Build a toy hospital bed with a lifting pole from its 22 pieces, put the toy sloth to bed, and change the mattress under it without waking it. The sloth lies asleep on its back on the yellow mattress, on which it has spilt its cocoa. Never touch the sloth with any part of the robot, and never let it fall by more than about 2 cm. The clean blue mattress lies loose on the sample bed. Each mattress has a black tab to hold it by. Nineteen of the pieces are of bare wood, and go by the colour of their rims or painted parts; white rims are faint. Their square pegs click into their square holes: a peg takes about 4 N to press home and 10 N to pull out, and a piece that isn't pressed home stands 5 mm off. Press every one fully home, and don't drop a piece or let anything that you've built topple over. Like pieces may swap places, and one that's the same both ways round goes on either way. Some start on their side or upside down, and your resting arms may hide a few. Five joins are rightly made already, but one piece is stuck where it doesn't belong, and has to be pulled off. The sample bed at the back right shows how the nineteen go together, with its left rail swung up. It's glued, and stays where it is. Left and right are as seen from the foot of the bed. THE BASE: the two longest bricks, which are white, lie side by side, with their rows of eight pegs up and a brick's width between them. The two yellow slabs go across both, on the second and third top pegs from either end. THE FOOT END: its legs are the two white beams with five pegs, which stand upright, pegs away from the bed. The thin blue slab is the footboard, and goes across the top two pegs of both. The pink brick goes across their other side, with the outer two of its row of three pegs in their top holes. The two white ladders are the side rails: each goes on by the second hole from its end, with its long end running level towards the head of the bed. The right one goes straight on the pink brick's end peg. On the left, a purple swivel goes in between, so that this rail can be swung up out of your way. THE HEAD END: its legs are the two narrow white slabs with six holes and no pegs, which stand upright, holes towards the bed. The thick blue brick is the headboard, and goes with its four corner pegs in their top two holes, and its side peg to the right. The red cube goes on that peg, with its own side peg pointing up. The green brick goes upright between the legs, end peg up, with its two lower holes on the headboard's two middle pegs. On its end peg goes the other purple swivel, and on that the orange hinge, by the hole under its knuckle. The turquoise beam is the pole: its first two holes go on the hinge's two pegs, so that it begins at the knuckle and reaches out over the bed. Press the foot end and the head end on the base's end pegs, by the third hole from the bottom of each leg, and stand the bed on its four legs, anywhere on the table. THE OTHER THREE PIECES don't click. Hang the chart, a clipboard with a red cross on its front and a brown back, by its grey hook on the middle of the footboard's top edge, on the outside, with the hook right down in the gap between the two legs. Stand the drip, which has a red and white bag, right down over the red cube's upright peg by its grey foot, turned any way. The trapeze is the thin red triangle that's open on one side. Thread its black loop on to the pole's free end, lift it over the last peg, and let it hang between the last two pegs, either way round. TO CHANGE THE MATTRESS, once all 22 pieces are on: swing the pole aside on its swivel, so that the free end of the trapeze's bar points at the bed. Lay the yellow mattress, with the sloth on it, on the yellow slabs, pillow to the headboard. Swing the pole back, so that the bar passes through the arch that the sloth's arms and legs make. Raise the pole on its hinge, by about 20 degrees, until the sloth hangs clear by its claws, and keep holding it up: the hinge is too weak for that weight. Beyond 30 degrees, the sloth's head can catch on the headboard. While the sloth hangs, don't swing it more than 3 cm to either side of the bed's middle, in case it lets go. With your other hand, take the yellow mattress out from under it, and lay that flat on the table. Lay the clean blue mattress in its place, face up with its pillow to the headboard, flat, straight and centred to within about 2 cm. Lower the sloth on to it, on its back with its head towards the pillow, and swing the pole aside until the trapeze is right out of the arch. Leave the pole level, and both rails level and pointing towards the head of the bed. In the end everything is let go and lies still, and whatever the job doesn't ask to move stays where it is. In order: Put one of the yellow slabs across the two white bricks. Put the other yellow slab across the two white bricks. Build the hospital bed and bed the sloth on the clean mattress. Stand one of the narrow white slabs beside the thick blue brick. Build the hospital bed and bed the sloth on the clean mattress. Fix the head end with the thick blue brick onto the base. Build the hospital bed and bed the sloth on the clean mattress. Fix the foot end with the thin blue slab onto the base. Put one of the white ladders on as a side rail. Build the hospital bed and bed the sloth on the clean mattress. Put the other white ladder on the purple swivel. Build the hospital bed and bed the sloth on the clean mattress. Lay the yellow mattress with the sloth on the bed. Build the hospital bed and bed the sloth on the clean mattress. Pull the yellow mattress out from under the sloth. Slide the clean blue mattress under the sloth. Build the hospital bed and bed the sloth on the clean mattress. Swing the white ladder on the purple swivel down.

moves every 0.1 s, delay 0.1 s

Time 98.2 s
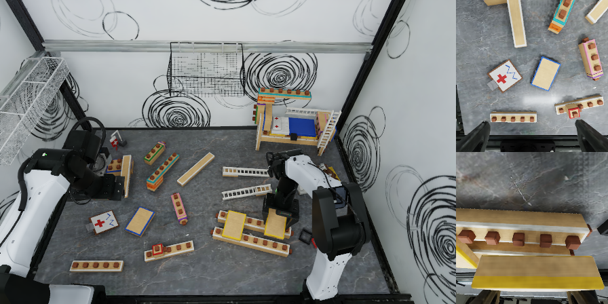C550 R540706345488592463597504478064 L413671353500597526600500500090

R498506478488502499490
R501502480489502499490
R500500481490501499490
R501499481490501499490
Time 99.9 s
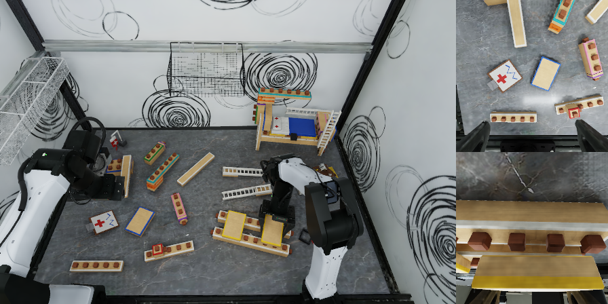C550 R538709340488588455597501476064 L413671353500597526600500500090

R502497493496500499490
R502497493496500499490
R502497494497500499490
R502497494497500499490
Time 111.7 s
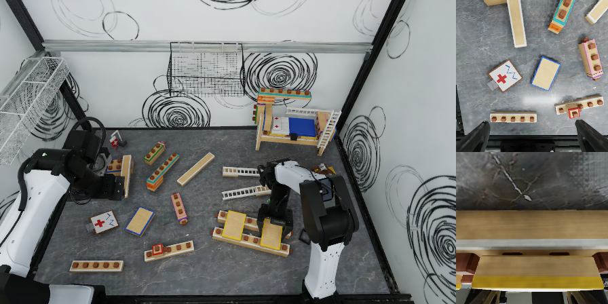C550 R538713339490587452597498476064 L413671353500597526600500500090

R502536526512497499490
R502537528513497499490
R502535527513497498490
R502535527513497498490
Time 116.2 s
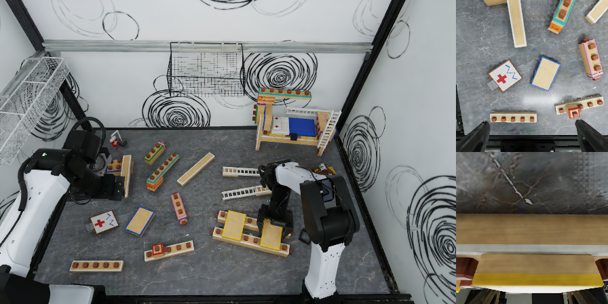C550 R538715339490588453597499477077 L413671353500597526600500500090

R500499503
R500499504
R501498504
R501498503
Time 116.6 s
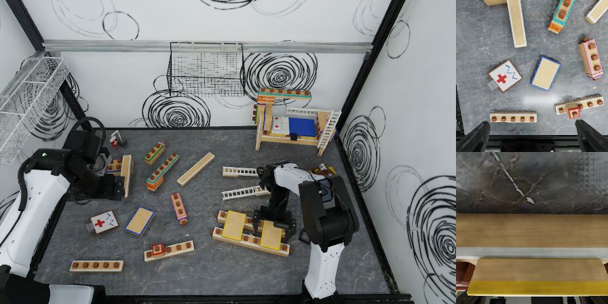C550 R537715338490588453597499477089 L413671353500597526600500500090

R501498503
R501498503
R501497504
R501497504
R501497503
R500497503
R500497503
R501497503
R501497503
R501497503
R501497503
R501497503
R500498503
R500498503
R500498502
R500498502
R500498502
R500498502
R500498502
R500498502
R500498502
R500499501
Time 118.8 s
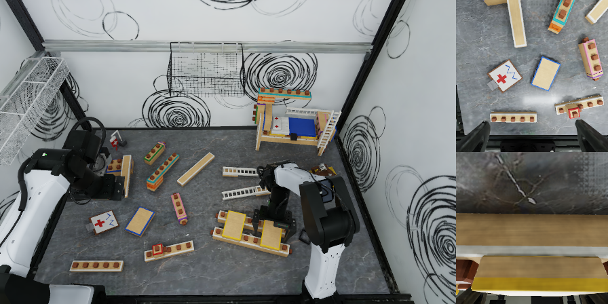C550 R537715339490588454597499477089 L413671353500597526600500500090

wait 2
R501494500499499499500
R502488499497499499500
R503480502
R503475503497500498500
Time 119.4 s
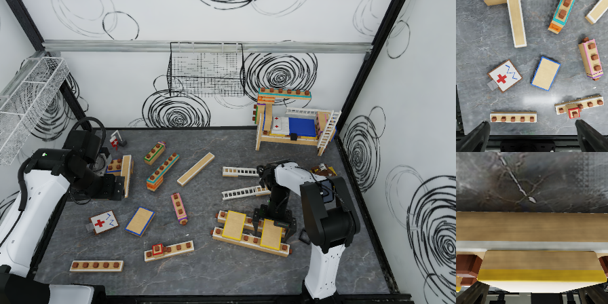C550 R537714339490589455597499477089 L413671353500597526600500500090

R505473506501500497500
R505473508505499496500
R504480508514500494500
R503487508521500493500
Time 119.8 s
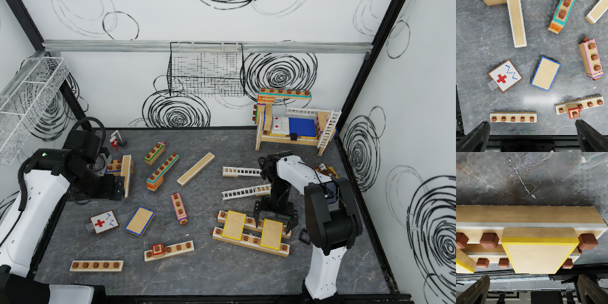C550 R538706343492591459597499477089 L413671353500597526600500500090

R502494503524501492500
R499499501526500493500
R498504501524501494500
R498506503523502496500
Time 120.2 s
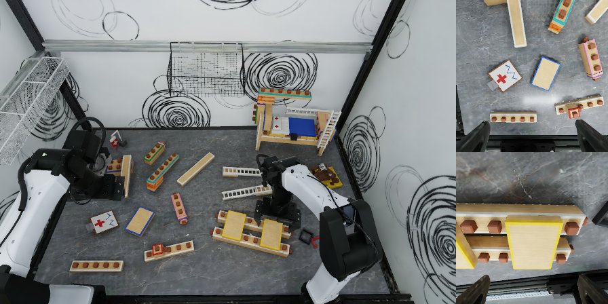C550 R539702341498598481598498478089 L413671353500597526600500500090

R499512504517502497460
R499517505511502498460
R499515507507502499460
R498510508504501499460
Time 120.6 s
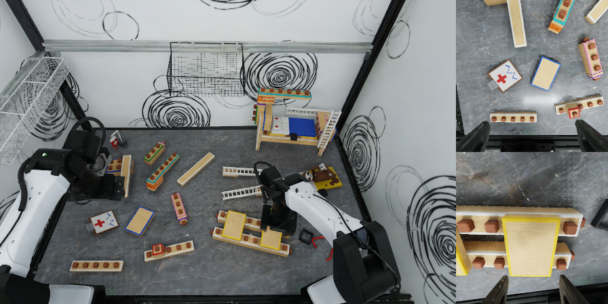C550 R539705339500600496597499477046 L413671353500597526600500500090

R497505508504500500460
R497503506503500500479
R497503505
R498503504
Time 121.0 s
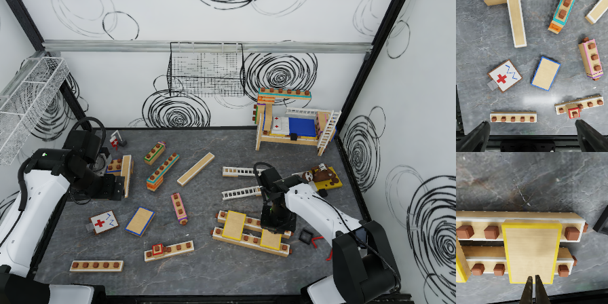C550 R539706340500600498597499477000 L413671353500597526600500500090

R498503503
R498503503
R498503503
R498503503
R498503503
R499503502
R500503501
R500503500
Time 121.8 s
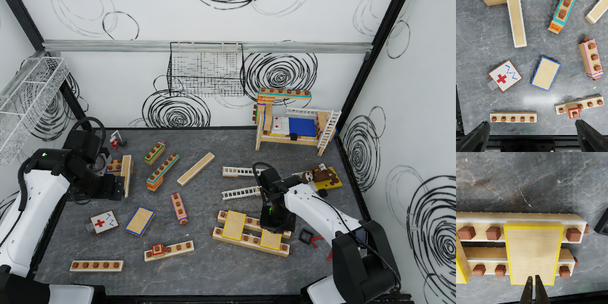C550 R539706341500600499597499477000 L413671353500597526600500500090

R500502500
hold
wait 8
R500504500
R500507500
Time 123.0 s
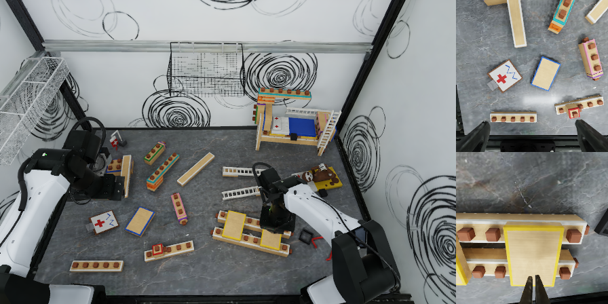C550 R539707341501600499597499477000 L413671353500597526600500500090

R500508500
R500507500
R501511497499500499500
R503515494497500499500
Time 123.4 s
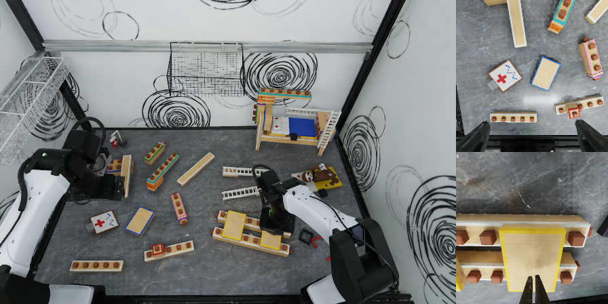C550 R539709340501600498597498477000 L413671353500597526600500500090

R504516491495500498500
R505514491495500498500
R505513489494500497500
R507517485492500497500
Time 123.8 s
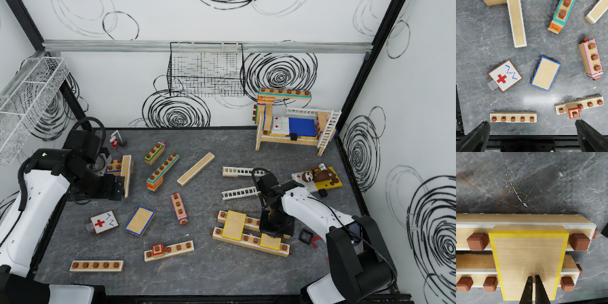C550 R539712339502600496597497477000 L413671353500597526600500500090

R509520481490500496500
R510523477488500495500
R511523477488500495500
R510522478489500495500
R506513487494500497500
R503505494497500499500
R500498501500500500500
R497492506503500501500
R497492507503500502500
R497493507503500502500
R497493507503500502500
R497493507503500502500
R497493507503500502500
R497493507503500502500
R497493507503500502500
R497493507503500502500
R498495505
R499496502
R500497501
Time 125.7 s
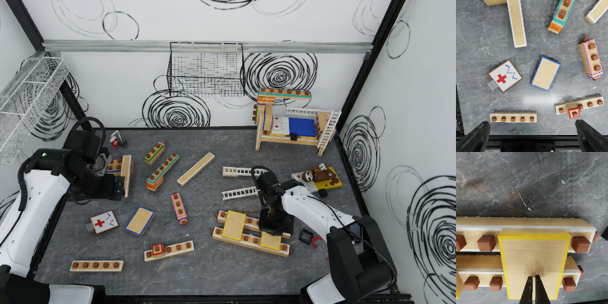C550 R538711341501600498597498477000 L413671353500597526600500500090

R500497501
R500497501
R499498500
R499498500
R499498500
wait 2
R501494498499500500500 L507504501498506502460
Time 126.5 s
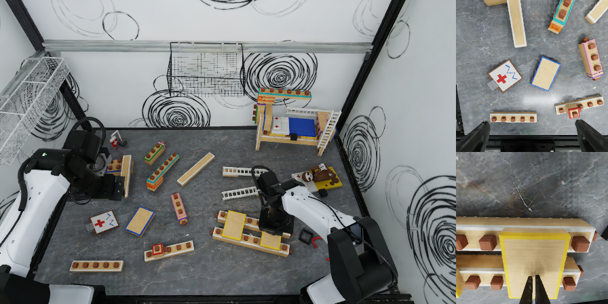C550 R538710341501600499597499477000 L413671353500597526600500500090

R502490495497500499500 L513509502497512503460
R502483494496500499500 L525517503494520505475
R503479491496500498500 L531523503492525506500
R504474489495500498500 L538530500490530508500
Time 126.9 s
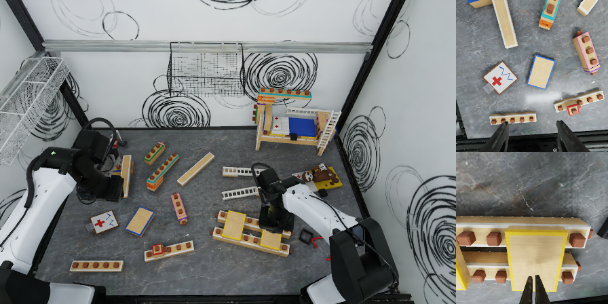C550 R538707342501600500597499477000 L419673353501597523599502487049

R505470487495500498500 L541534497489533509500
R505467489495500498500 L543536492489535510500
R505465490496500498500 L542537489490536510500
R504470492497500499500 L540537484490536510500
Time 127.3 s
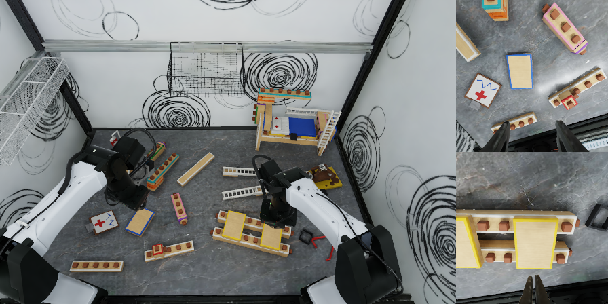C550 R538697342501600500597499477000 L434682351500599511588505454048

R503475493 L539536481490536511500
R503486493497500499500 L537536478490536511500
R502494495498500499500 L535537475490536511500
R502500495 L530537472491534511500
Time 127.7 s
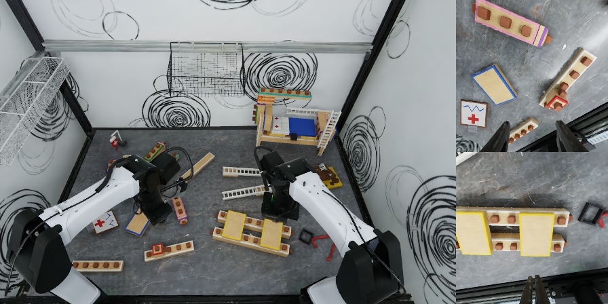C550 R538689342500600501597500477000 L448693345493600502564506423048

R502501496 L526536471491532511500
R502501496 L520533472492528510500
R502501496 L515532475493524510500
R502501496 L505529482495516508500
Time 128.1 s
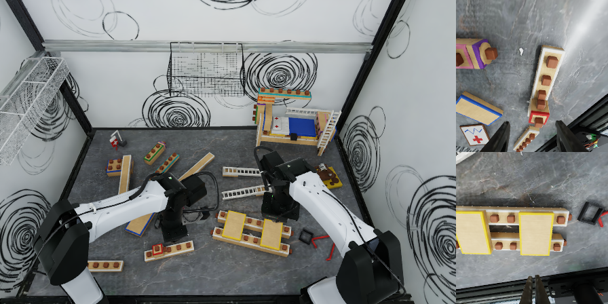C550 R538688342500600501597500477000 L459704336484599497535502406048

R502501496 L497528488496510506500
R502501496 L493519494498504504500
R501501497 L494512498499502503500
R501501498 L496506499499501503500
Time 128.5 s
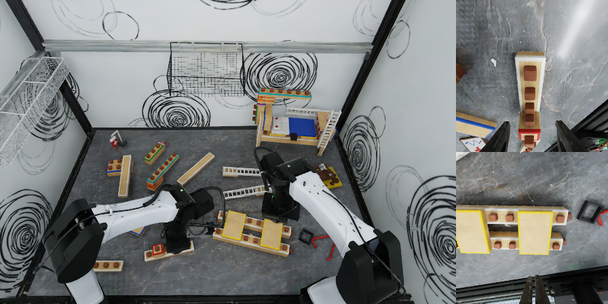C550 R538688341501600500597499477000 L460710332480598495524500403048

L495505499499501503500
L494505498498501504500
L494504498498501504500
L494504497498501504500
L494504497498501504500
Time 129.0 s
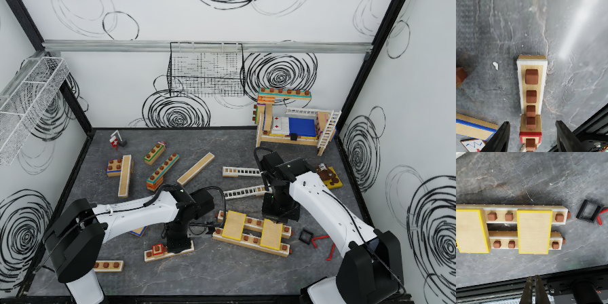C550 R538688341501600500597499477000 L460711332481598496524501403048

L494503497498501504500
L493503497498501504500
L493503498498501504500
L493504497498501504500
L494503497498501504500
L494503497498501504500
L493504497498501504500
L493503498498501504500
L493503497498501504500
L494504497498501504500
L494503497498501504500
L494503497498501504500
L493503497498501504500
L493503497498501504500
L493504498498500504500
L494503497498501504500
L494503497498501504500
L494503497498501504500
L493503498498500504500
L493503498498500504500
L494503497499501503500
L495502497499501503500
L495502497499501503500
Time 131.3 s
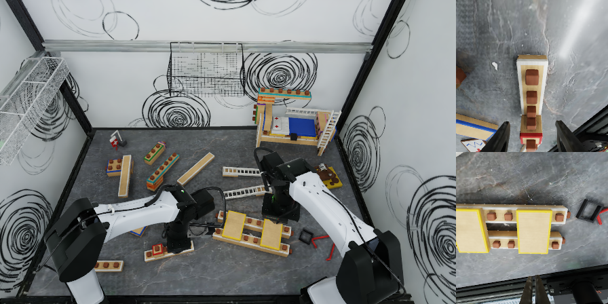C550 R538689341501600499597499477000 L460711332480598496524501403048

L494502497
L494502497
L494502497
L494502497
L494502497
L495502497
L496501497
L497500498
L497500498
